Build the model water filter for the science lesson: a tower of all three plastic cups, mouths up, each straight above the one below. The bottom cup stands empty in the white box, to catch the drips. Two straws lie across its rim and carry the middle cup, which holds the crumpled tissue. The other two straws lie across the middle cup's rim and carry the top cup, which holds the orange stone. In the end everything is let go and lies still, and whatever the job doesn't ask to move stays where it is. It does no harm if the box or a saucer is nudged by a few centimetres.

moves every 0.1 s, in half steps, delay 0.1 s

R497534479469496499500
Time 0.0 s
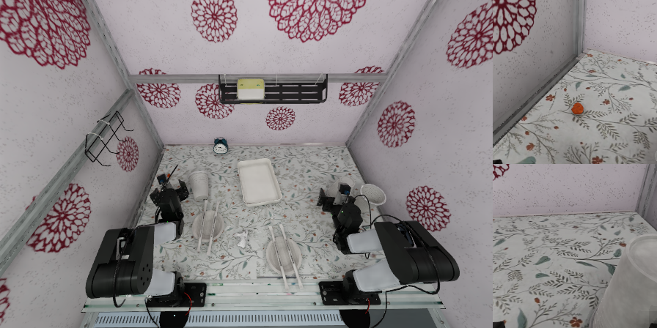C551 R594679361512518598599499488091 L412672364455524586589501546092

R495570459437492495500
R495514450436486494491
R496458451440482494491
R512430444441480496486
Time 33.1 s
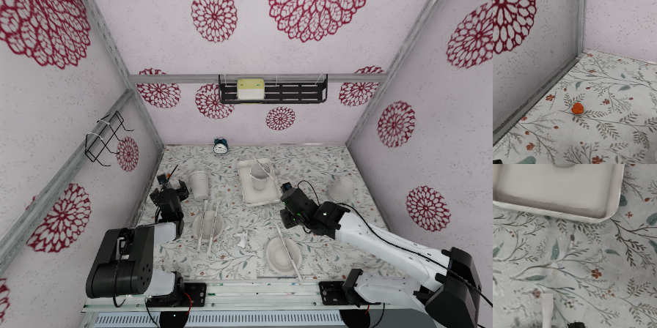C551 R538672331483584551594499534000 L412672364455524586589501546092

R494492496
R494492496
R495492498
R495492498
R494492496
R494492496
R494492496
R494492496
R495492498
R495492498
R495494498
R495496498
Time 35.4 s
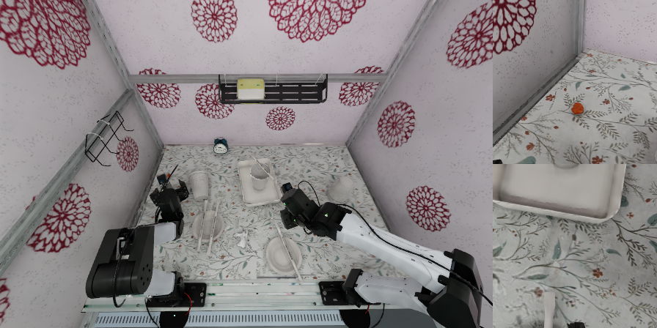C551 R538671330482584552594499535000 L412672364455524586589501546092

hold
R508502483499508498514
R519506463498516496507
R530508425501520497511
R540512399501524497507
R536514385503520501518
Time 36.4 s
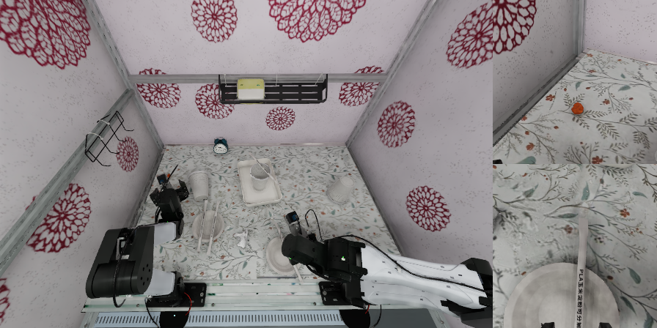C551 R538672304478582553593501537030 L412672364455524586589501546092

R515560493503514497500
R511544510502514499500
R506532513503512501500
R501516513503510501500
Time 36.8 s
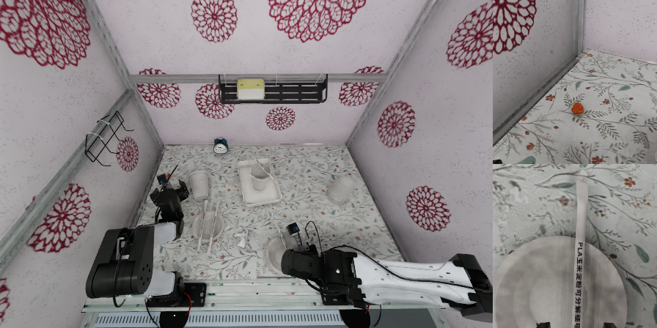C551 R540682299481583553594499535035 L412672364455524586589501546092

R501508513503508501500
R503506512502508499500
R507506510501508497500
R509506509501508497500
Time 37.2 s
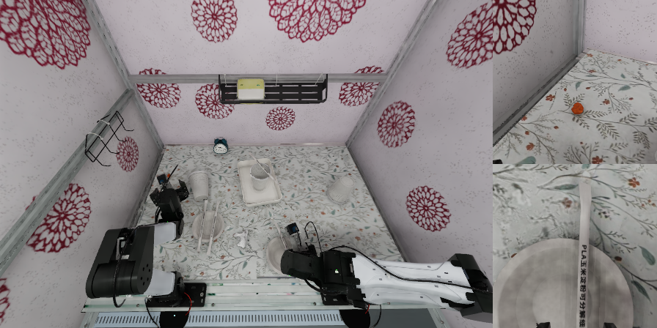C551 R539683299479582553594501535035 L412672364455524586589501546092

R509508509501508497500
R509508509501508497500
R509508509501508497500
R509508509500508496500
R510508509500508496500
R508506508502506495500
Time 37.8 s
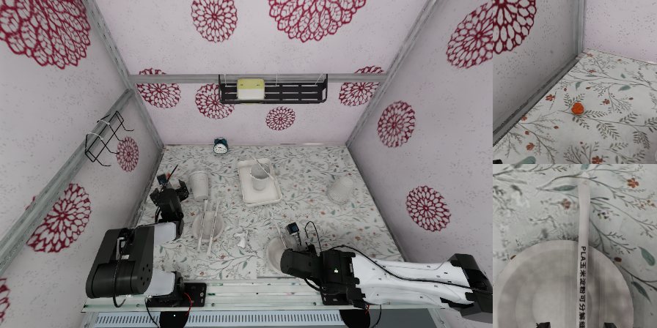C551 R539683299480582553594501534035 L412672364455524586589501546092

R507504506
R507504506
R507504506
R507504506
R506504504
R506504504
R507504506
R507502506
R507502506
R506502504
R506504504
R506502504
R507502506
R507504506
R495520513505504502500
R484538523507506506500
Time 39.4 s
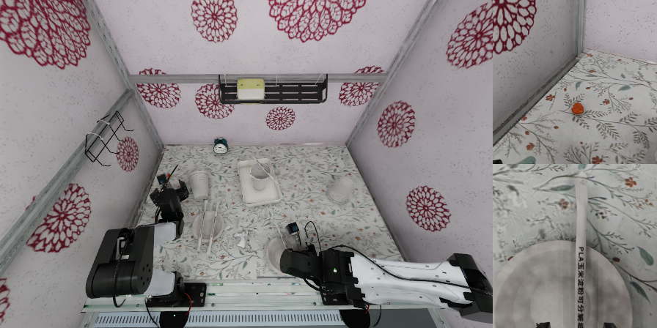C551 R539683300480582554594501533035 L412672364455524586589501546092

R491562524504506500500
R496574521501504497500
R499558518
R499540513501500497500
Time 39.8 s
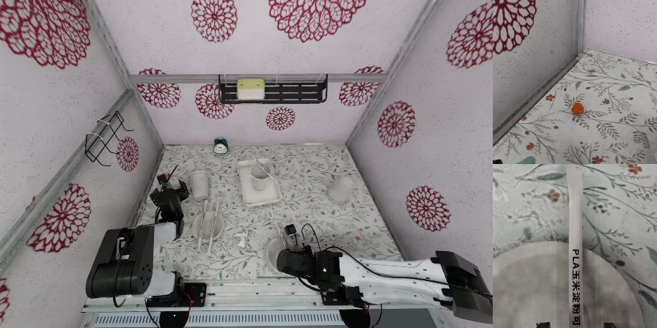C551 R540693302483582554595499530035 L412672364455524586589501546092

R493518510
R492508506
R497506503500500500495
R501506502499500498495
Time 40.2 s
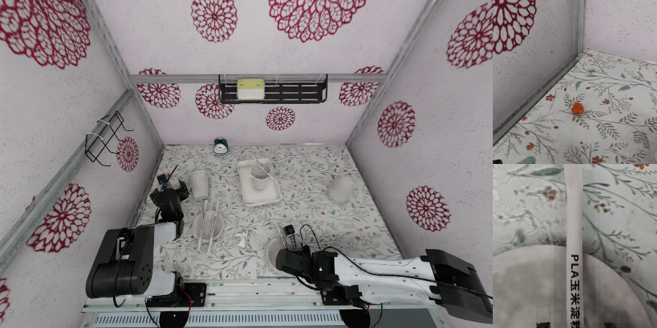C551 R539696303483582555595500530035 L412672364455524586589501546092

R505508502498500496492
R505508502498500496492
R505508502498500496492
R506508499498500496492
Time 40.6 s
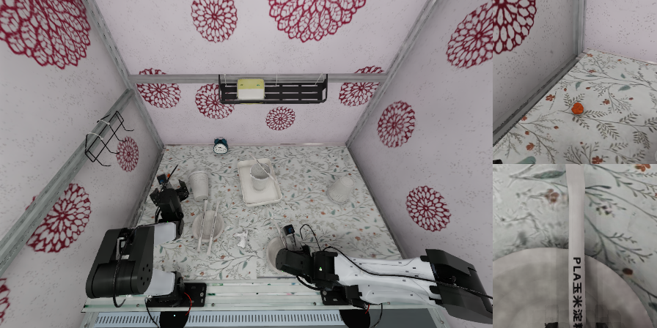C551 R539696303482581555595501530024 L412672364455524586589501546092

R506508499498500495492
R506508499498500495492
R506506499498500495493
R506506499498500495494
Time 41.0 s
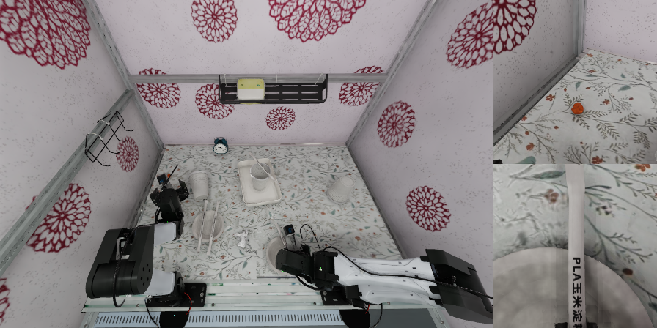C551 R539696303482581555595501530013 L412672364455524586589501546092

R506506499498500495495
R504506500498500495495
R504506500498500495495
R504506500498500496495
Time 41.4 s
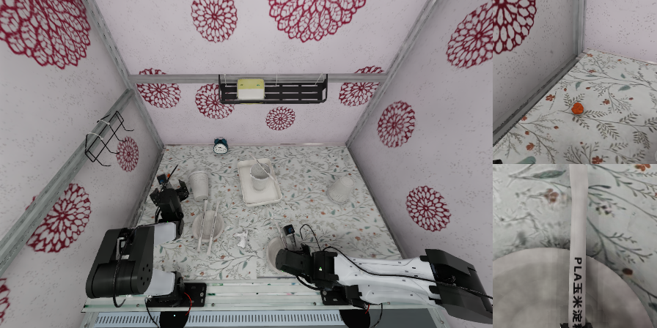C551 R539696303482581555595500530008 L412672364455524586589501546092

R504506500498500496495
R518482492497496488506
R532460484496492482500
R509410500496480491500
R481372522497472503500
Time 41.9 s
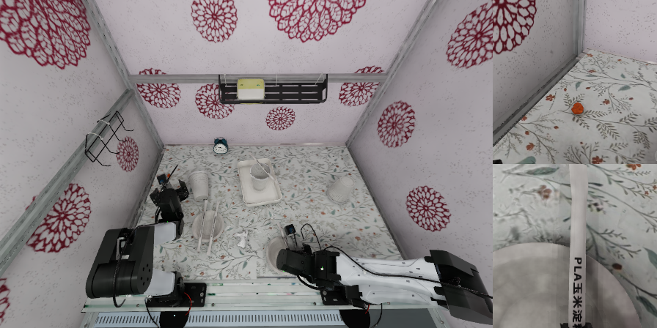C551 R540695303485582555595498531008 L412672364455524586589501546092

R464374575499470507500
R461400614498470501500
R463430637497468493500
R451438640498464495500
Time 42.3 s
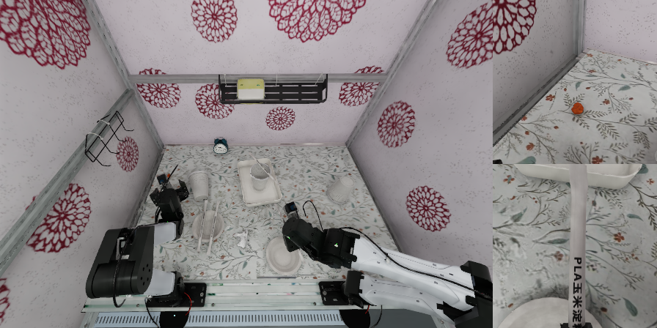C551 R537674318477581554593502536008 L412672364455524586589501546092

R438436641497462499500
R434434641496464502500
R427442640496466502500
R425454636496470500500
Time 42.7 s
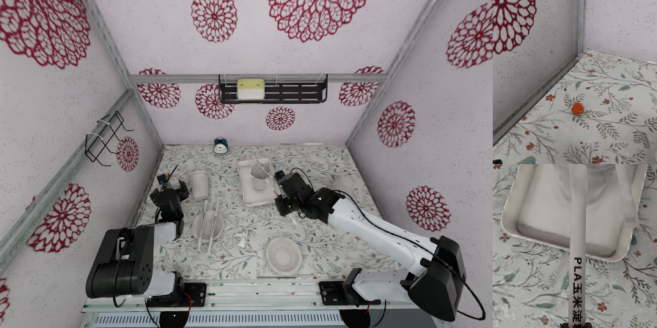C551 R532666340475582551590501543008 L412672364455524586589501546092

R419462632496474502500
R415466634499478503500
R422488620502484504500
R433510604503488503500
